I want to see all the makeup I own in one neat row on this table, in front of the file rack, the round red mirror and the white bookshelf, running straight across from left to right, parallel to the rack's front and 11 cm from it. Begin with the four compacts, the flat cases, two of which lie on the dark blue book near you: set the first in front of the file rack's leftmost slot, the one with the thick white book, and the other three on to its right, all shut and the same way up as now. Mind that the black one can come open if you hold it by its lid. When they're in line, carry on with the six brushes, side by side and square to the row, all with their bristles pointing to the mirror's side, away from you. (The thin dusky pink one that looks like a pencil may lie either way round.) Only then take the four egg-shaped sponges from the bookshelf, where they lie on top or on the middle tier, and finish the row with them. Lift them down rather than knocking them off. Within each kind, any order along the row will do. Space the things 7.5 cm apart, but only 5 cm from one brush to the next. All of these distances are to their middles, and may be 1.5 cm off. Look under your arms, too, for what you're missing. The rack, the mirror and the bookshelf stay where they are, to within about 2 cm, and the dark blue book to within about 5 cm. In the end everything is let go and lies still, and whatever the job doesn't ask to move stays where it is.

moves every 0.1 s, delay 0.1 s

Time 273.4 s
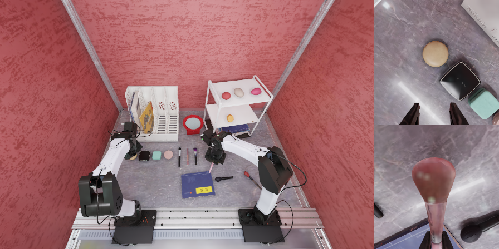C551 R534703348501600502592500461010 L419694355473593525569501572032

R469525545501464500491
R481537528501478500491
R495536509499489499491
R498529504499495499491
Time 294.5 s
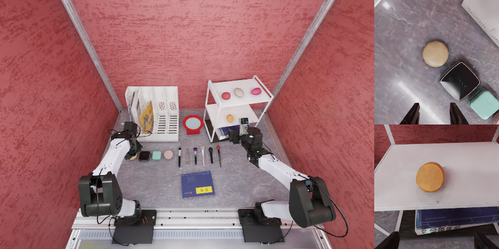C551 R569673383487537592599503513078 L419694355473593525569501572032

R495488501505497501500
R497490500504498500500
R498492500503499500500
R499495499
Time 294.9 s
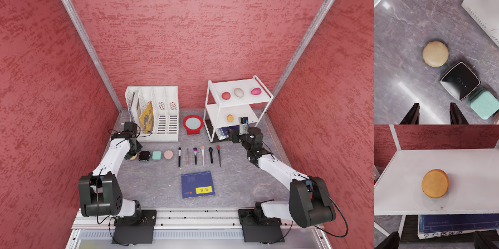C551 R568671384484534593599503516078 L419694355473593525569501572032

R500496499
R500497499
hold
hold
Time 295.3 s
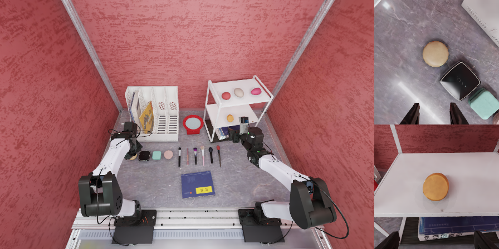C551 R568670384484532593599503516078 L419694355473593525569501572032

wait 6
R498502513
R496502525
R494505540
R494509547
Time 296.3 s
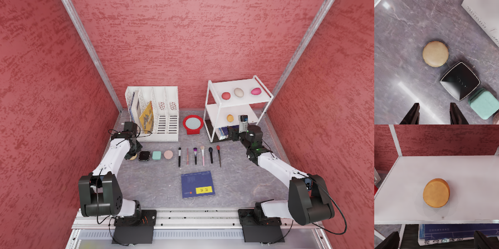C551 R567669388484532593599503516078 L419694355473593525569501572032

R495510543
R496507538
R497504527
R498504520
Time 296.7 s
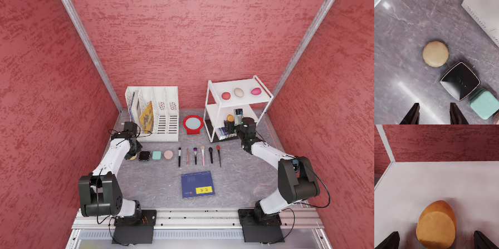C551 R565671402484533593599503516078 L419694355473593525569501572032

R500505512
R501507508
R502507506
R501507505
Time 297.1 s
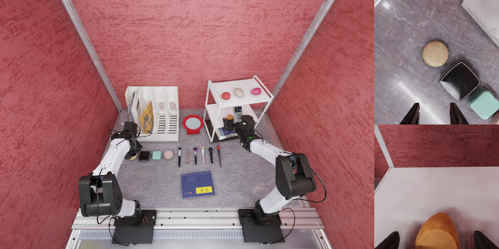C551 R564670403484532593599503516078 L419694355473593525569501572032

R501507505
R501507505
R501507505
R501504503
hold
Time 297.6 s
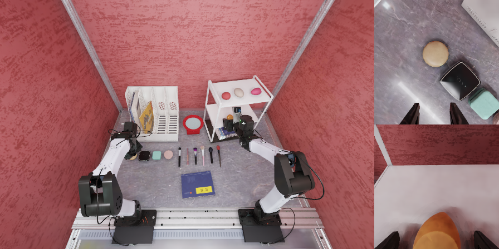C551 R564673404484533593599503516078 L419694355473593525569501572032

hold
hold
hold
hold
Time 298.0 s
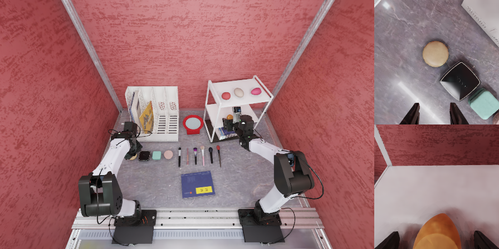C551 R564672405484533593599503517078 L419694355473593525569501572032

hold
R501500500500500500460
R501500500500500500460
R500500500500500500461
R500500500500500500481
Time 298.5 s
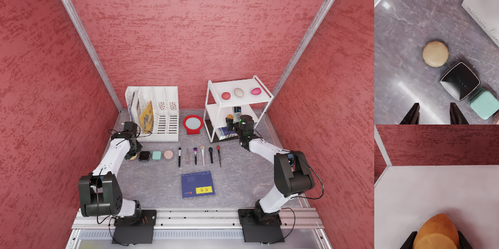C551 R564672405483533593599503517035 L419694355473593525569501572032

R500500500500500500489
R500500500500500500490
R500498498499500500490
R500496497
R503495482
R506495467
R511498447498501500490
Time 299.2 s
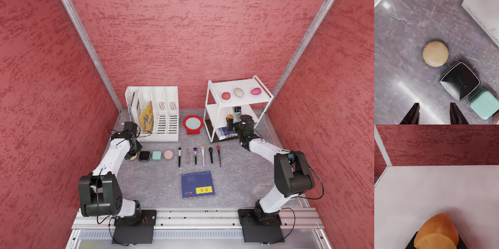C551 R565672403483533593599503517031 L419694355473593525569501572032

R515499436498502500490
R516505428495507500490
R517511424493511500490
R515513420493516501490
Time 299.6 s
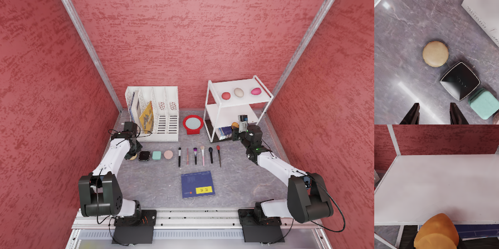C551 R569669381486533593599503514031 L419694355473593525569501572032

R513513416493520502490
R508528437495522504490
R508544458497525505490
R508567493496524504490
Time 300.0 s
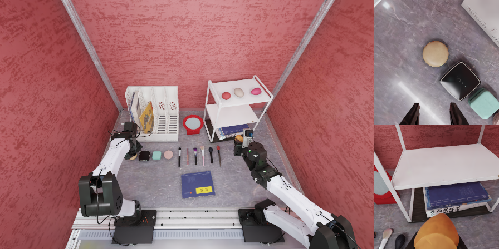C551 R567669362494531595600507504031 L419694355473593525569501572032

R508572517498521503490
R509563527503517503490
R507553526507513504490
R507538517510510504490
